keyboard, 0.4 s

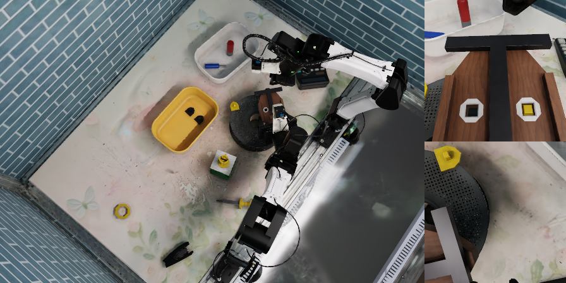R 205 1227 562, -34 94 3, 7 -1 100, 22. L 210 1277 445, -15 43 89, 98 -3 18, 84. Camera 1417, 0 96 27, 100 0 0

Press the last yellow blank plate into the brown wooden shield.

R> x1 L> f1 s1 x41
